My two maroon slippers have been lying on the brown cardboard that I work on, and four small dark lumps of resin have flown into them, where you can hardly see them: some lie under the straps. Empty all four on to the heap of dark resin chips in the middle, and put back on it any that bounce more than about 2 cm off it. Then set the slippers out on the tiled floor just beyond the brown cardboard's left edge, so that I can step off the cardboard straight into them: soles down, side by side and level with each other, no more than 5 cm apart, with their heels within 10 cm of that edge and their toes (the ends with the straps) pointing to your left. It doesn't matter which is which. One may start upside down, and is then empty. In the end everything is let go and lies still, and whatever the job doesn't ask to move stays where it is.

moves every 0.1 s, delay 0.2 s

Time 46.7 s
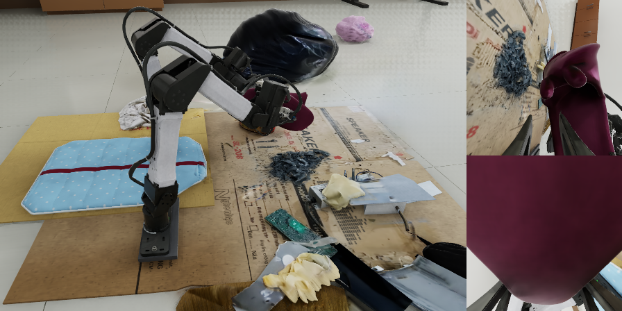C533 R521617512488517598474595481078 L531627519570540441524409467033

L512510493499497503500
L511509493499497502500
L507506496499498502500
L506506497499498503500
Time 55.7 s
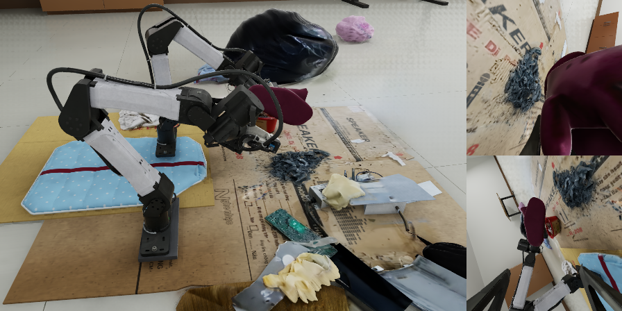C533 R514608454539537584460589479092 L542634527573555459542417463010

L512491548518489501491
L511490549519489501491
L510490550519489501491
L508490550518489502491
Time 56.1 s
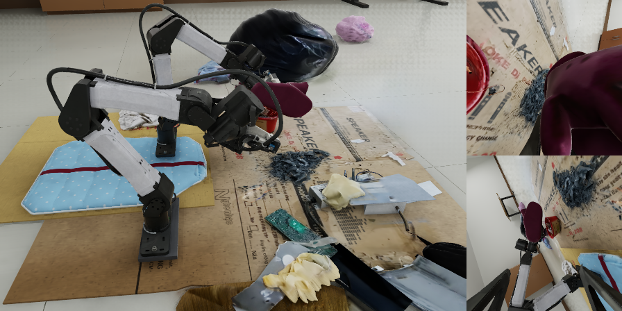C533 R514608454539537584460589479092 L545634541575562476549424457010

L506491550518489503491
L505492551518488503491
L504492551518488503491
L501493552518488504491
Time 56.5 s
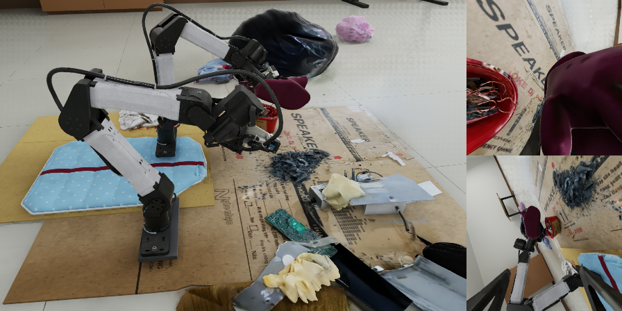C533 R514608454539537584460589479092 L546633555574567494557433453010

L498493553518488505491
L497493552518488505491
L494493552517488506491
L492494552517489507491
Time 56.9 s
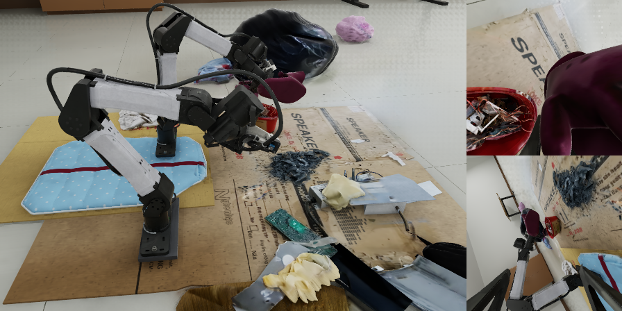C533 R514608454539537584460589479092 L545634570570570512566442452010

L490494553517488507491
L493493538514492505491
L491492537513492506491
L489491540514491506491
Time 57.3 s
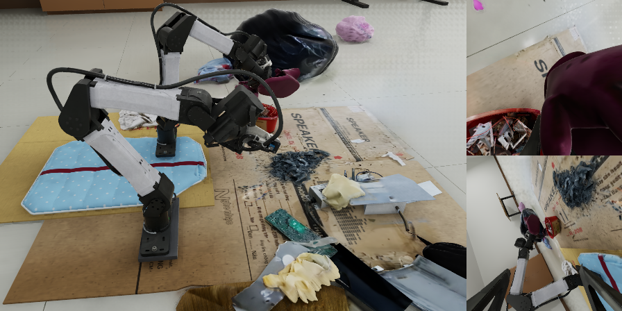C533 R514608454539537584460589479092 L542636583563572528575453453010

L485492548515489507491
L487493539512491507491
L485492538512492507491
L482490539512491507491
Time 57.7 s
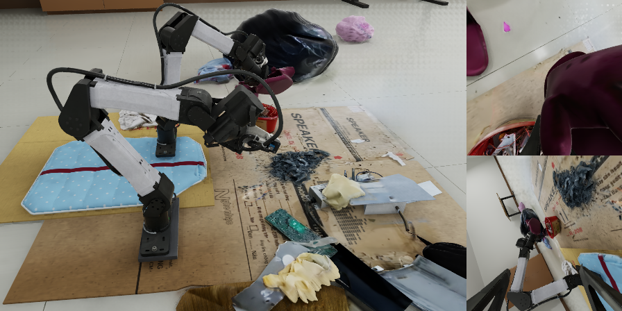C533 R514608454539537584460589479092 L538637594555573540581462456010

L477491544513490508491
L482491536511492507491
L480491535511492508491
L478489535511492508491
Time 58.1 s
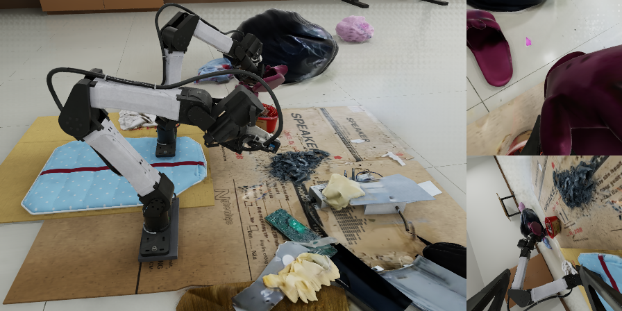C533 R514608454539537584460589479092 L531638605547573550587471461010

L472489540512490509491
L477489533510492507491
L476490532509492508491
L474489533510492508491
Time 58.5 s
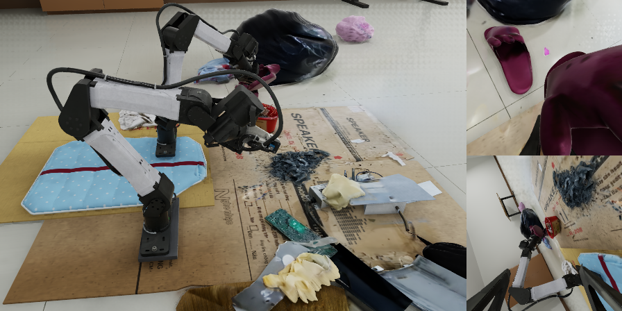C533 R514608454539537584460589479092 L523639614537573557592480466010

L468490536510491509491
L474489530509492508491
L473491528508492509491
L472492529508491510491
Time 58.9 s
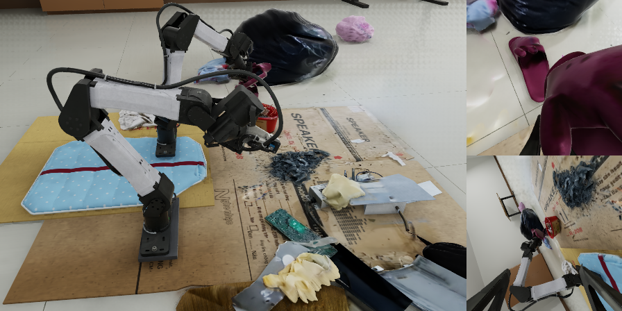C533 R514608454539537584460589479092 L514639622527572564595488473010

L466492533509490512491
L472491528508492510491
L471492528508491511491
L470492530509490512491
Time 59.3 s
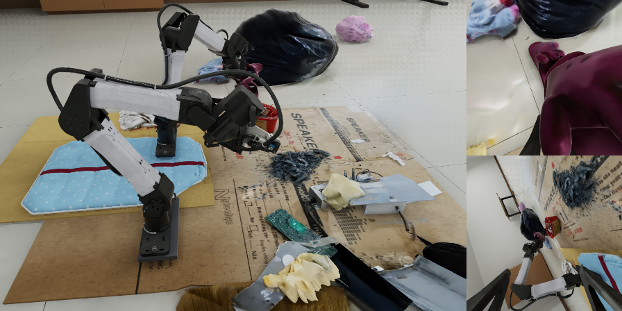C533 R514608454539537584460589479092 L505641629516572568598497480010

L465494534509489514491
L473493526508491512491
L472495525508490513491
L471496528508489515491
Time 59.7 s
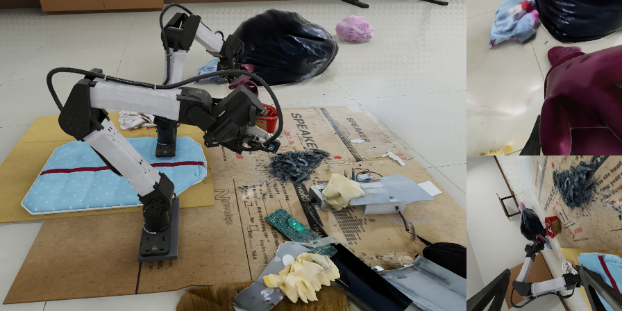C533 R514608454539537584460589479092 L496644636503570571599508488010

L470497528508488515491
L466502528508487518491
L465503528508486520491
L471500524507488518491
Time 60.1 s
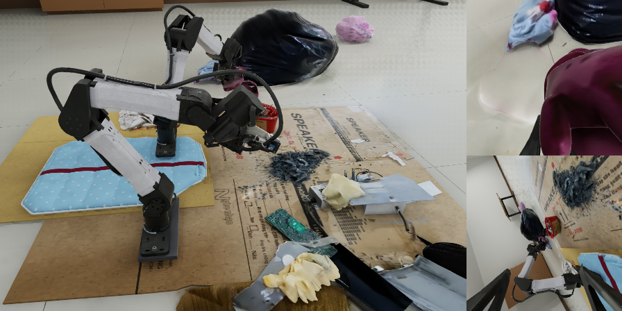C533 R514608454539537584460589479092 L488648643488567573598520498010

L471505521507487518491
L473507520507488517491
L474510519507488517491
L478511512505490514491
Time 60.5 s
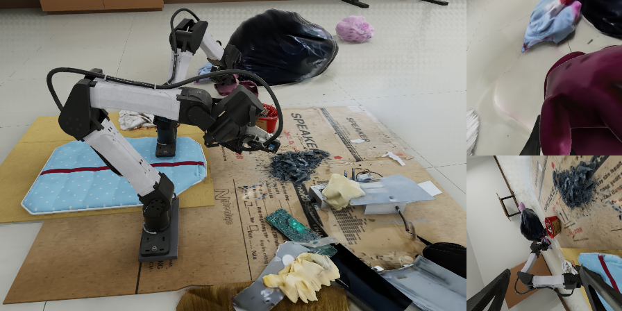C533 R514608454539537584460589479092 L481654649471561574593535508010

L485507509505493511491
L490502507505495508491
L492501505504495507491
L492502503503496506491
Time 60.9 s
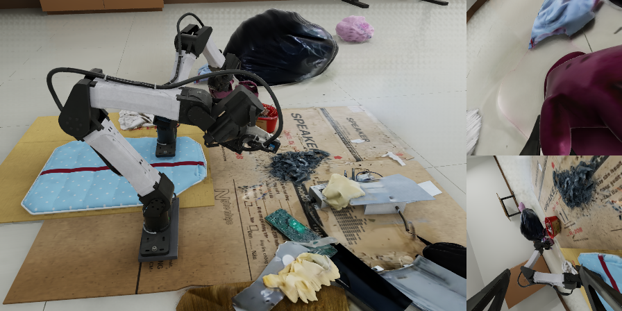C533 R514608454539537584460589479092 L477661652462556574590542514010

L493502503503496505491
L493501502502496505491
L493503501502496505491
L494502501502497505491
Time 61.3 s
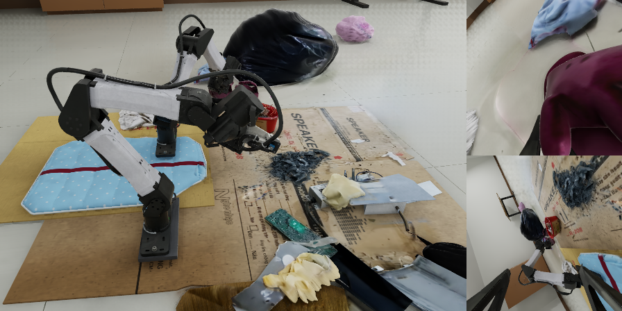C533 R514608454539537584460589479092 L477663652461555574589543515010

L494501501502497504491
L493501500502497504491
L493501500501497504491
L492501499501497505491
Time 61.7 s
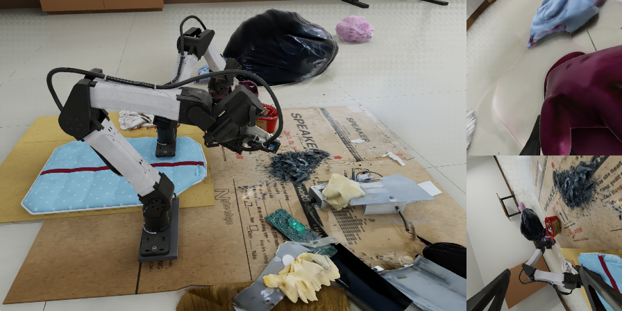C533 R514608454539537584460589479092 L477665653461554574589543515010

L492500498500497505491
L492500498500497505491
L492499498500497505491
L492500498500497505491
L493500498500497504491
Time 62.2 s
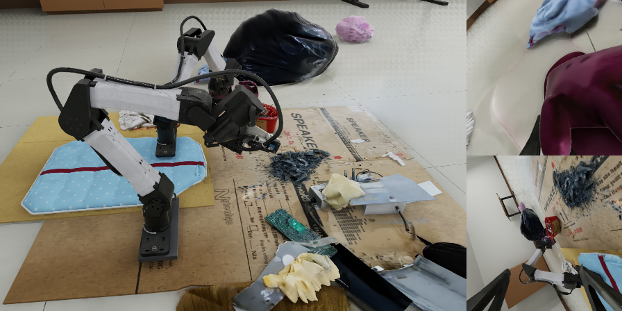C533 R514608454539537584460589479092 L477665653461554574589543516010

L495499498500498503491
L497499499
hold
hold
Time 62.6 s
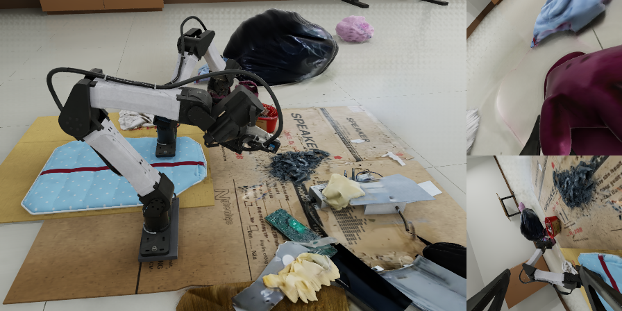C533 R514608454539537584460589479092 L475665653457552574587546518010

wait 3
L501501500
L501502500
L501502500500500500518
L501500500500500500518
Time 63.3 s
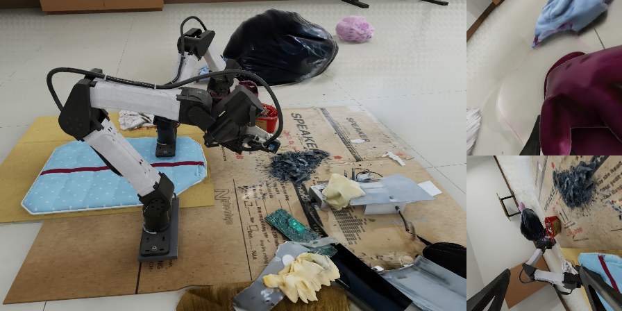C533 R514608454539537584460589479092 L475665653457552574587546518010

L503498497500500500513
L506496493
L510491488
L513486484
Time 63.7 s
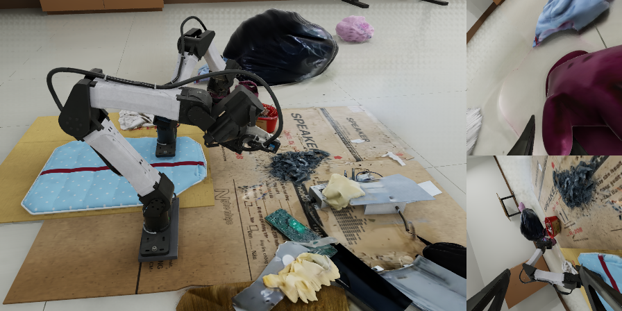C533 R514608454539537584460589479092 L474665652455552573586548518026

L520478476502501497500
L524470470503501496500
L522464466505503492527
L518462465507505488527
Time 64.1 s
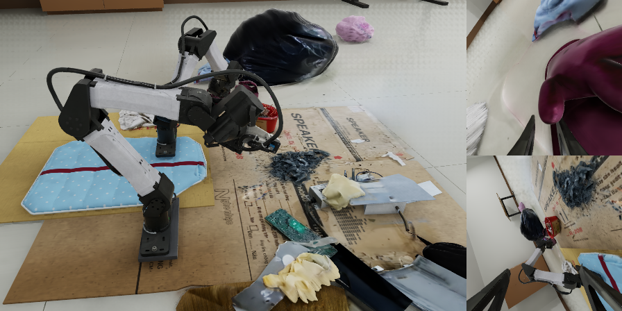C533 R514608454539537584460589479092 L477664645454554571584552515026

L512468470506505488513
L519472473506509485528
L528477473505513483528
L526483478503512486513
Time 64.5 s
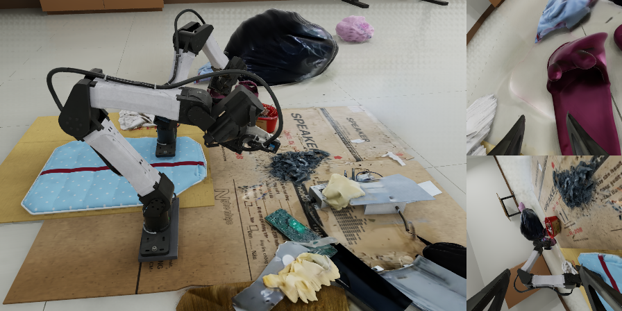C533 R514608454539537584460589479092 L480655635461553576588545514067

L526483479502513486512
L523485480502514486512
L523484478501514486506
L521486485501512490500
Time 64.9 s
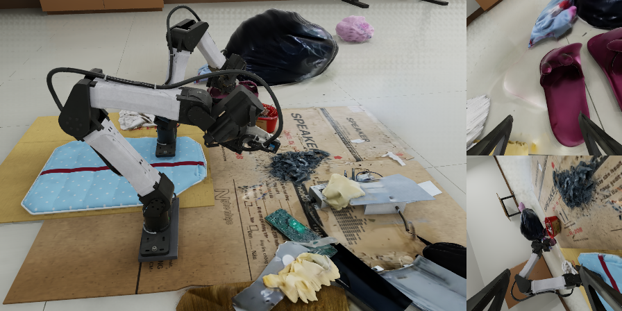C533 R514608454539537584460589479092 L485651629475553581594534507090

L520488487501511491500
L518491486501511492500
L517490485500511492500
L517488487501510492500
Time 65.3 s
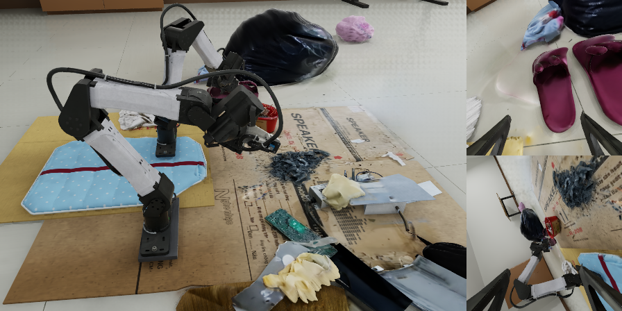C533 R514608454539537584460589479092 L488649625485554583596527500090

L517488488501509492500
L516489488501509493500
L516490488501509493500
L515490489501509493500
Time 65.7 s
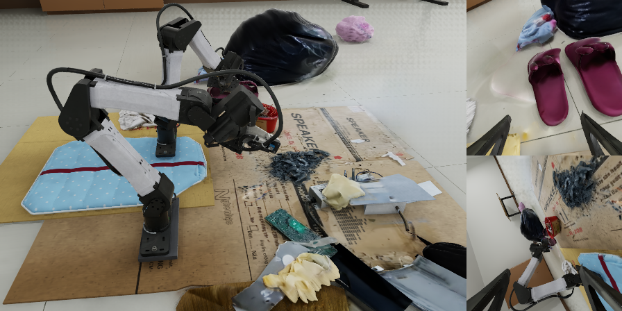C533 R514608454539537584460589479092 L490648623491554584597523496090

L513491491500508494500
L512492492500507495500
L511493493500506496500
L510493494500505496500
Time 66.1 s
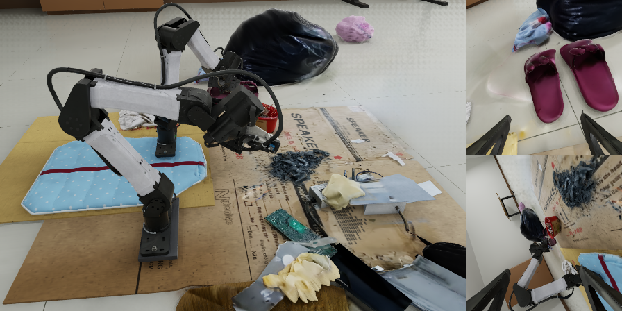C533 R514608454539537584460589479092 L492647622495553584598520493090

L509493494500505496500
L509493494500505496500
L508495495500504497500
L505498497500503499500
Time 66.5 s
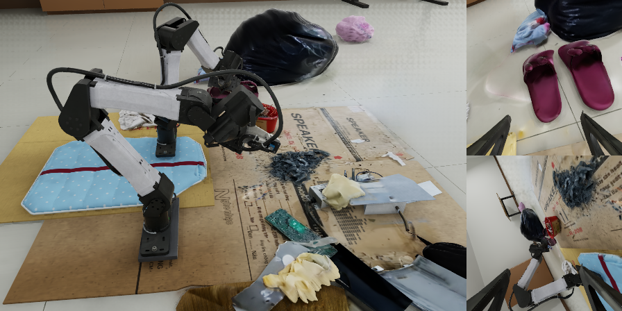C533 R514608454539537584460589479092 L493646621498553585598518491090

L503500498
hold
hold
hold
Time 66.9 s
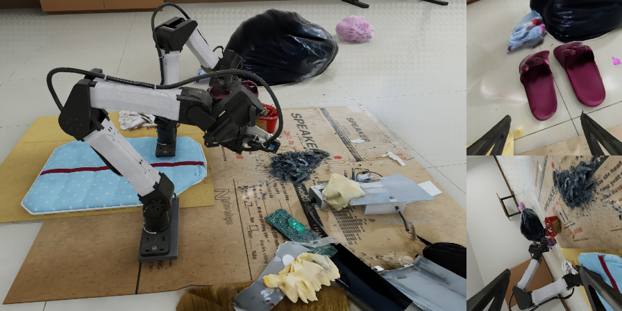C533 R514608454539537584460589479092 L494646620501554584598517488090

hold
hold
hold
hold
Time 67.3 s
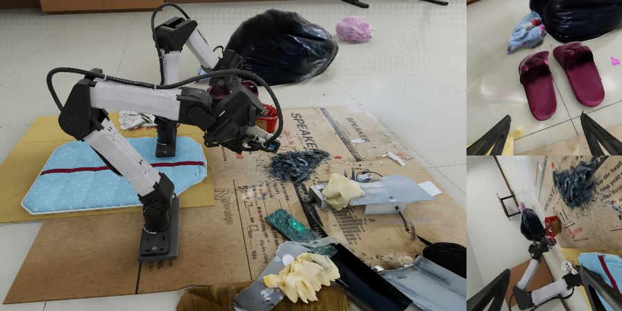C533 R514608454539537584460589479092 L494645620501554584598517488090

hold
hold
hold
hold
